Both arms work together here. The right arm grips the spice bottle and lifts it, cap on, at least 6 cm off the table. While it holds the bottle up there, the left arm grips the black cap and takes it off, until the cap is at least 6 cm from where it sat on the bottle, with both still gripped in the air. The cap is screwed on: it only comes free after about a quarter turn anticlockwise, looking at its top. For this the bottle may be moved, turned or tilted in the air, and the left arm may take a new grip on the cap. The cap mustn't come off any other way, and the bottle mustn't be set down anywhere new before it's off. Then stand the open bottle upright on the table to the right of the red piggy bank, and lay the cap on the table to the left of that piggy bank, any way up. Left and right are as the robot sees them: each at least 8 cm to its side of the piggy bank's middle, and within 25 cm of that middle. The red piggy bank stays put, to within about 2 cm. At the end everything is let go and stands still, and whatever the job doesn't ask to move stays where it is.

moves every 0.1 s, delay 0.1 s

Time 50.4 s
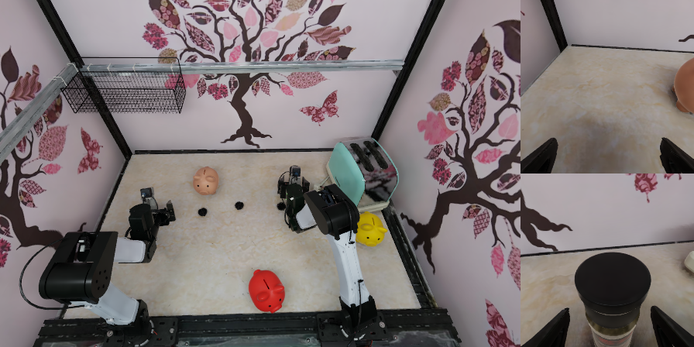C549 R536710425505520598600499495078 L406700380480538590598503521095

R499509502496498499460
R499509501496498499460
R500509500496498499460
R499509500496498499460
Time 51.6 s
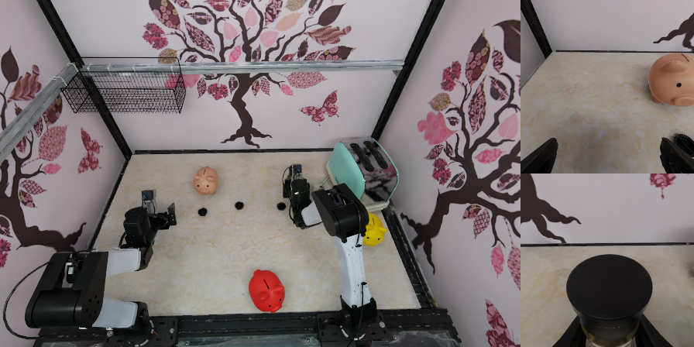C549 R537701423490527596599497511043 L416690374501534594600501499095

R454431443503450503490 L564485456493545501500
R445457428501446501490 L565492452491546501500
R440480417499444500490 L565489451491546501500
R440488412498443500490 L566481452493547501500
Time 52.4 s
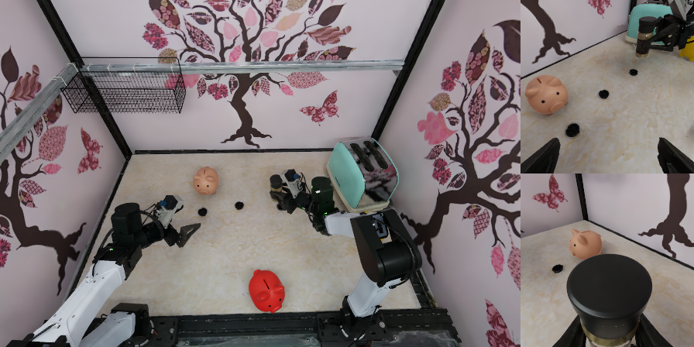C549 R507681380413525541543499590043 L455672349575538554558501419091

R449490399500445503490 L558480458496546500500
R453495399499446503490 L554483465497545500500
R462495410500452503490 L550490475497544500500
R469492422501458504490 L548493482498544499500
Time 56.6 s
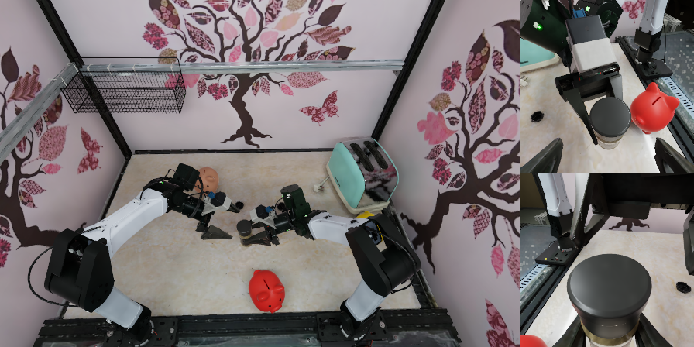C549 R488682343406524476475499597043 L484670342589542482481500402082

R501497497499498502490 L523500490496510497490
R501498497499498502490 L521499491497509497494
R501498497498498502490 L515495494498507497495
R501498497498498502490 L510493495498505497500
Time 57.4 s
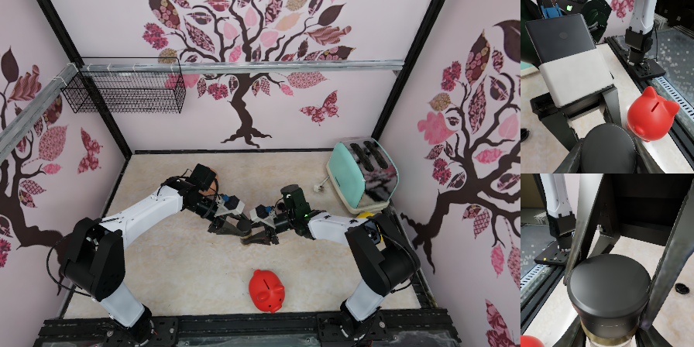C549 R488682343406524476475498597043 L492672341587542474472499404043

R501498496498498501490 L502494495497502497460
R501498496498498501490 L502494495497502497460
R501498496498498501490 L502494494496502497490
R501498496 L502495494496501497490
R501498496498502501490 L502495495496497497490
R501498497498505501490 L502495495497493497490
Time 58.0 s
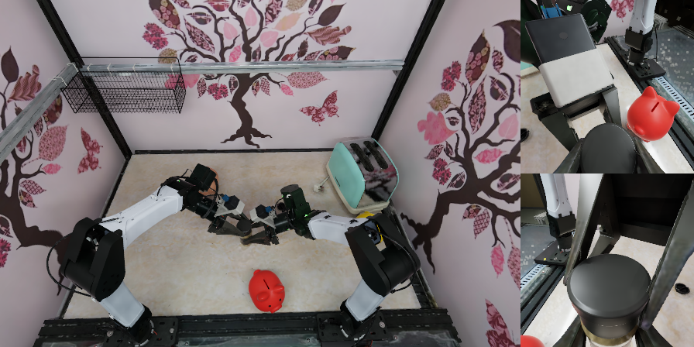C549 R488682342406524475475500597043 L492672341587541474473498404043

R501498498499511501490 L502494496498486497490
R500494502501517501490 L502491499499480498490
R501491508503524501490 L502488505501474498490
R501491513503528501490 L503487511502470498490
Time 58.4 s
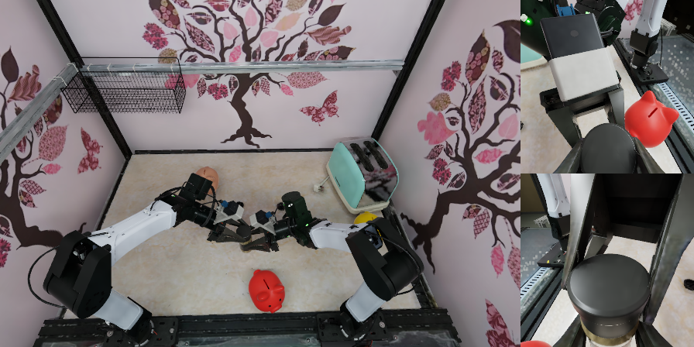C549 R488683338404523483483502599043 L492673337590541488489495401043

R501492517503531501490 L503489515502467498490
R502493519502532501490 L502490518502466498490
R502493520502534501490 L502489518502465498490
R503492521502534502490 L501488518502465498490
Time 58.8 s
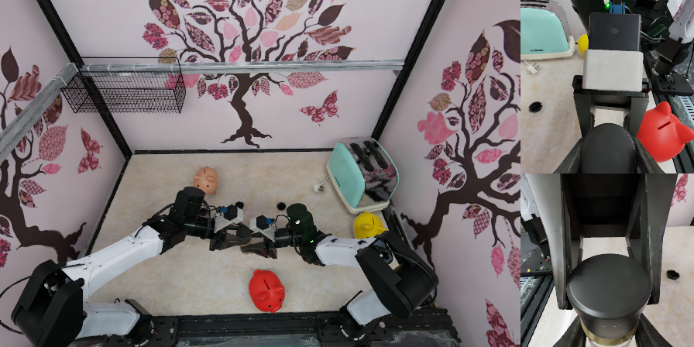C549 R488684338403525505505501600043 L492673337589543514518495402043

R503491520502534502490 L501485518503464497490
R503491520503534502490 L501482519504464497490
R504491519503530502490 L501481517504469496490
R505490518503526503490 L501480516505475495490
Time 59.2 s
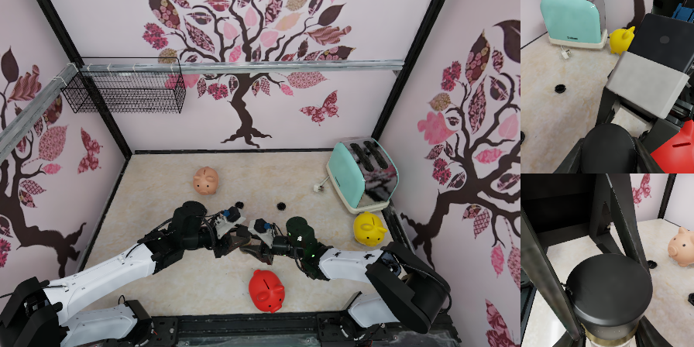C549 R488685340408528528530501595043 L492674339578547540547498412043

R505489515504518504490 L499475513505484494490
R505489512504513504490 L497470510505491493490
R506491510505509505490 L490465510505495492490
R506494509504508504490 L483462512505496493490
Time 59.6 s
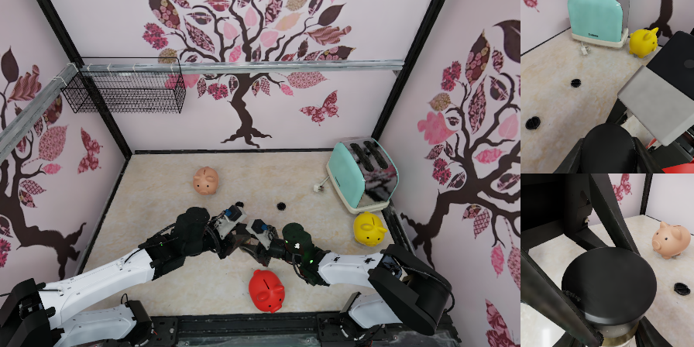C549 R488685341410528534536501593043 L491672340575546547553498416043

R506494509504507504490 L470467513504497495490
R505495509504507504490 L462473513503499497490
R504493508504507504490 L460482509
R505493508504507504490 L463487506502503499490
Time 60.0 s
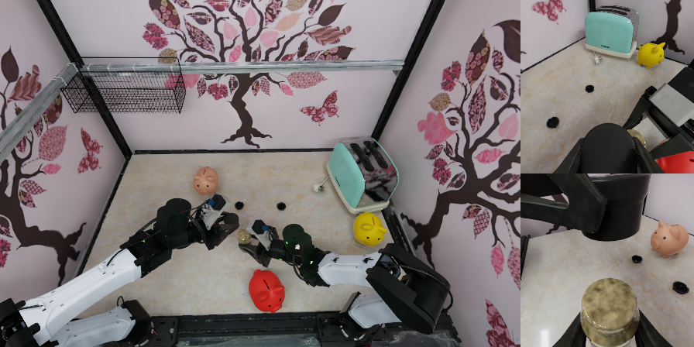C549 R488686341411528535537501593043 L479664346574542552559497419043

R504491508504506504490 L474491501502504499490
R504491508504506504490 L482492498502505499490
R504491508504506504490 L492493496502505500490
R505491508504506504490 L497494496502504500490
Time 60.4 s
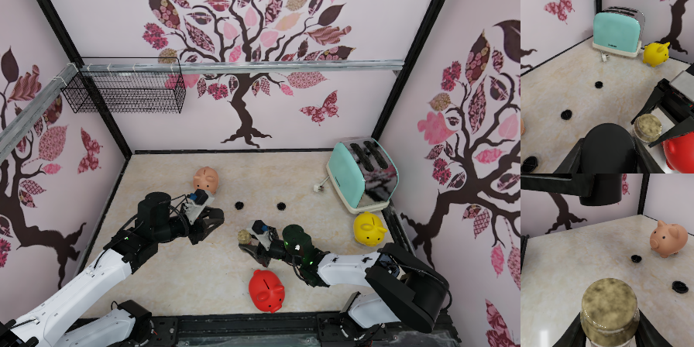C549 R488686341411528536537501593043 L471664346576542550557496418043

R505491508504506504490 L499493497503502500490
R505491508504506504490 L499491499503501499490
R505491508504506504490 L499491500503500499490
R505491508504506504490 L499491501503500499490
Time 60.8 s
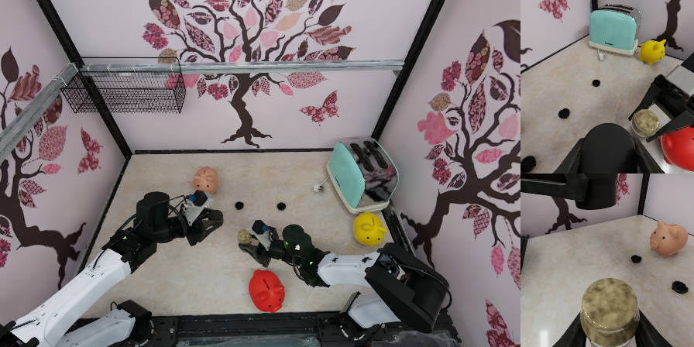C549 R489686342411527537538500592043 L472664346576542549556496417043

R504492507503505504490 L499491501503500499490
R502492506503504503490 L499491501503500499490
R501493504502503502490 L498491501503500499490
R501496502 L498491501503500499490
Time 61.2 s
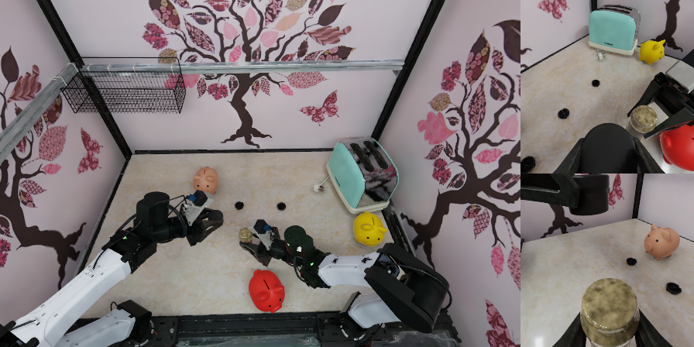C549 R489685343412525540541499591043 L472664346577542549555496417043

R500496502 L498491501503500499490
R500496501 L498491502503499499490
R500496500 L498492502503499500490
R500496500 L498491502503499500490
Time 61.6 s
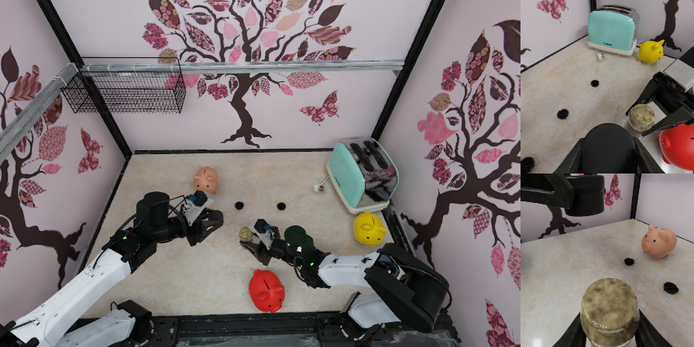C549 R490685343412525541542499591043 L472664345577542548555495417043

R500496500 L498491502503499500490
R500496500 L498491502504499499490
R500496500 L498490502504499499490
R500496500 L498490502504499499490
R499496500 L498491503504499499490
R499497500 L498491503504499499490
R499497499 L498491503504499499490
R499497499 L498491503504499499490
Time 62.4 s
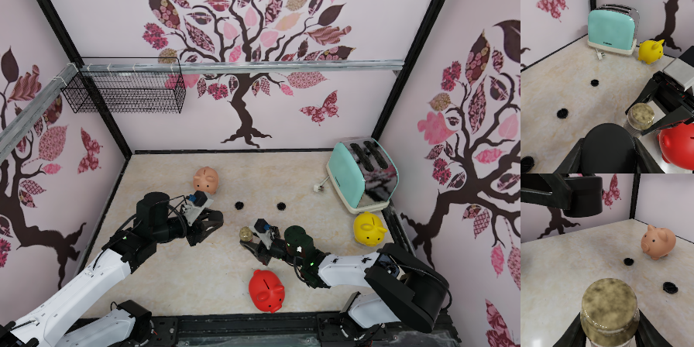C549 R490685343412525541542499591043 L472664345577542548555495417043

R500497499 L498491503504499499490
R500497500 L498491503504499499490
R500497500 L499492502503499500490
R500498500 L499494502
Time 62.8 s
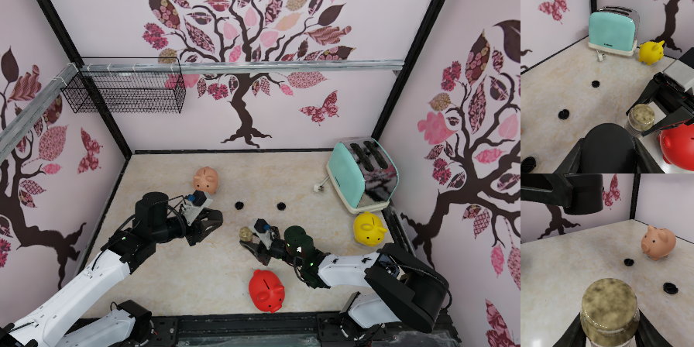C549 R490685343412524541542499591043 L471663345577541549555497417043

R500497500 L500496502
R500497500 L500496502
R500498500 L500496502
R508498502 L500505501501501500490
R517498505 L501514501
R542500512 L502542498500506500490
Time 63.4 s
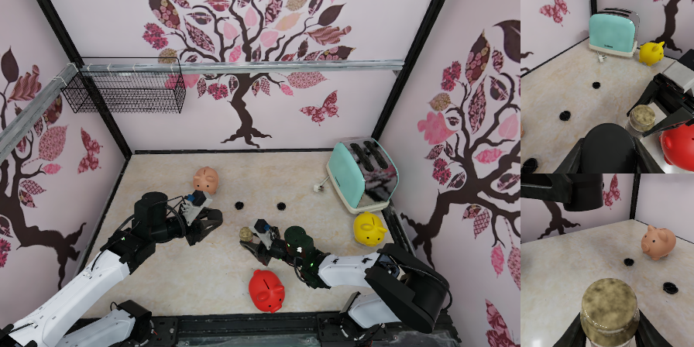C549 R493684345413524543544500590043 L471664346577540550555498416043

R562501518 L504570494499510501490
R575509518500496500490 L505588492498514502490
R573516512499491499490 L508586491501516501490
R560537503498487498490 L510573493504516498490
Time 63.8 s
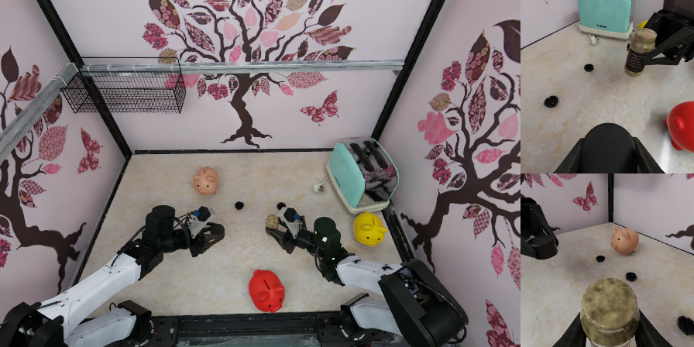C549 R521685359418521553554498584043 L471696342579548537546492412043

R547552496497485499490 L511562494508516496490
R527563488497484500490 L510547498510514495490
R513556486502485502490 L509538499511512495490
R501534488508487502490 L508522501512509494490
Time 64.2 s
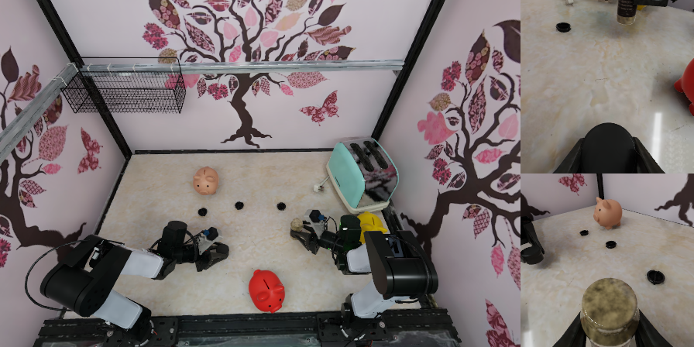C549 R533705359416528547550507586043 L472715341583549528537490407043

R497518492511490502490 L507514500510507495490
R497502495511492502490 L505504499508504495490
R498501495506494502490 L502503497504503497490
R498501494503495501490 L501503495
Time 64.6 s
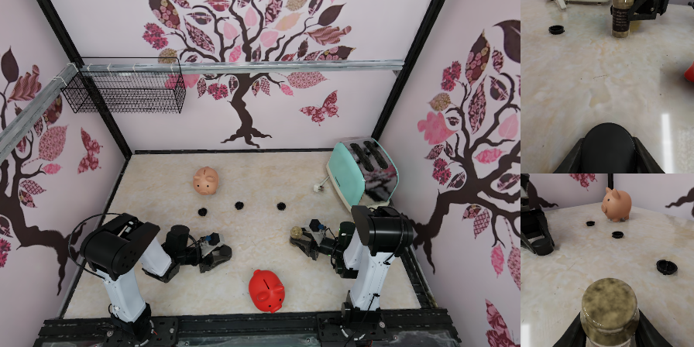C549 R532709359413523544545499589043 L474718343586542529532499405043

R498502494500496501490 L500504493
R498504493498496501490 L499506492497502500490
R498506493497496502490 L499508491496501501490
R498506492497496502490 L498508491496501501490
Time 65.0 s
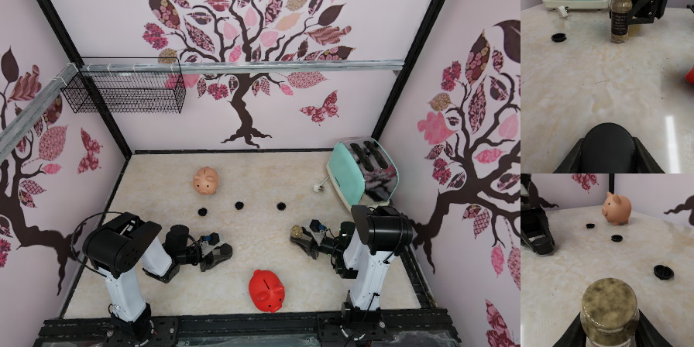C549 R532709359413522544545497589043 L474717343586541529532500405043

R498506492497496502490 L498508491496501501490
R498506492496496502490 L498508491496501501490
R498506492496497502490 L498508491496501501490
R498506492495497502490 L498508491496501501490
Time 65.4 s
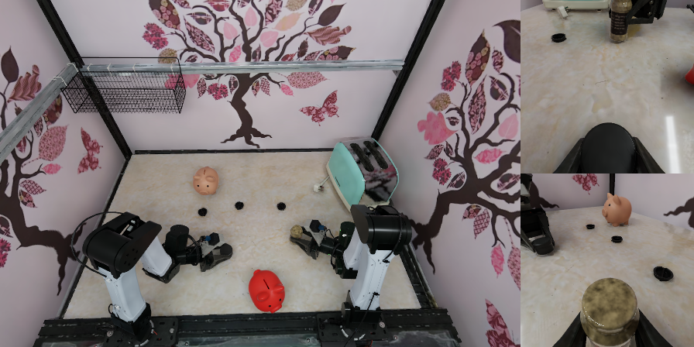C549 R532708359413522544545495589043 L474718343586541529532500405043

R499507492495497501490 L499508492496501501490
R499507492494497502490 L499506493497501500490
R498507492494497502490 L500504496
R498507492495497502490 L500504496
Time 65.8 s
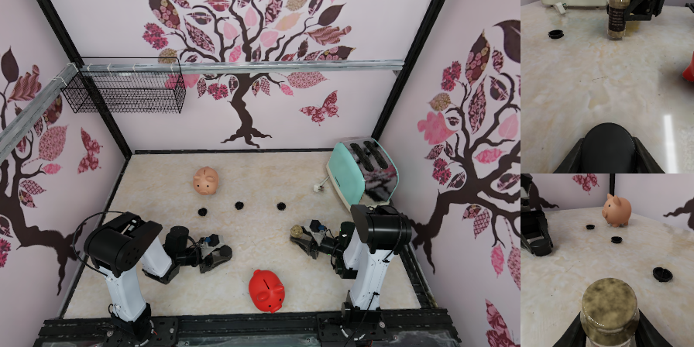C549 R532708359413522544545495589043 L474718342587541528531499405043

R498507492495497502490 L500504496
R499507492495497501490 L499504496497500501490
R499508491494497502490 L499504496497500501490
R498508491494497502490 L499504496497500501490
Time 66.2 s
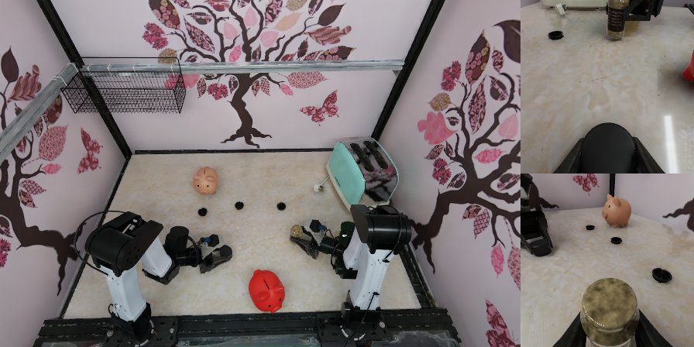C549 R532708359413521545545494589043 L474718342587541528531499405043

R498508491494497502490 L499504496497500501490
R498508491494497501490 L499504496497500501490
R499508491494497502490 L499504496497500501490
R499508491494497502490 L499504496497500501490
R498508491494497502490 L499504496
R498508491494497502490 L499504496497500501490
R498508491494497502490 L499504496
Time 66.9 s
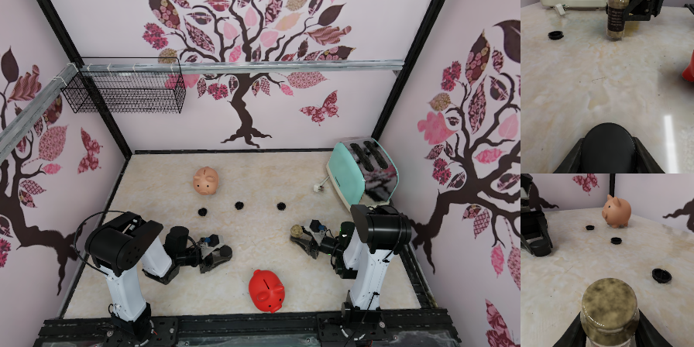C549 R532708359413521545545494589043 L474718342587541528531499405043

R499509491493497502490 L499504496
R498509491493497502490 L499504496
R499508492494497501490 L499504496
R499508492494497501490 L499504496
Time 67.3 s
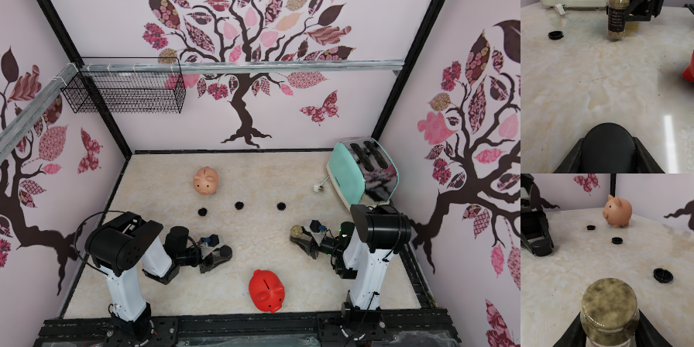C549 R532708359413521544544495590043 L474718342587541528531499405043

R499507492494497501490 L499504497
R499506493495498501490 L499503497
R499505494496498501490 L499502497
R499504495496498501490 L499502497
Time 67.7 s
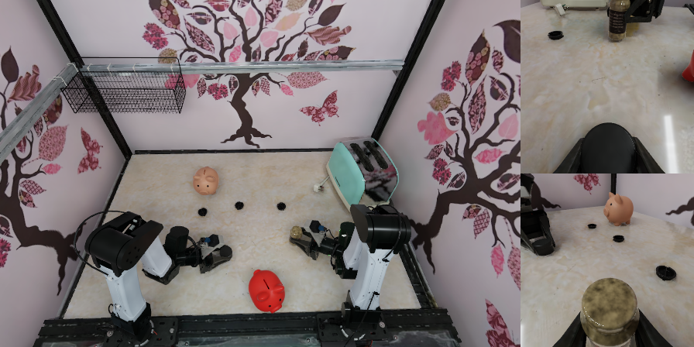C549 R532709358413522543544497590043 L474718342587541528531499405043

R500504495497498501490 L499502498
R499504495497498501490 L499503498
R499504495497498501490 L499502498
R499503494497498501516 L499501498499500500516
R499502494497498501516 L499500498498500500516
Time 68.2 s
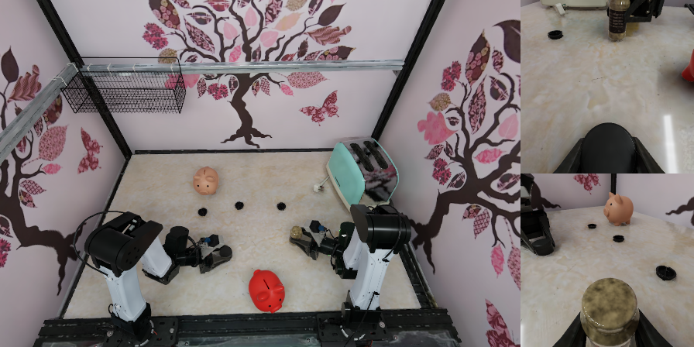C549 R532709359413522543544497590050 L474719341586542527531498405050

R499502494497498501529 L500500498498500501529
R500503494496498501516 L502494503502500499515
R500503495496498501508 L501495505503499500508
R500504495496498501500 L501495507503499499500
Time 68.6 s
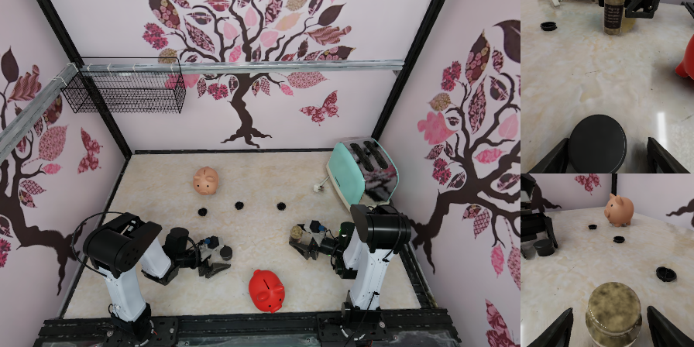C549 R532708358412521543543496590072 L473720339586543525530495405072

R500504495496498501500 L501495507503499499500
R500505495496499500500 L501495507503499499500
R503500494495499500500 L499490505503499499500
R505494493495499500500 L496485505503499499500
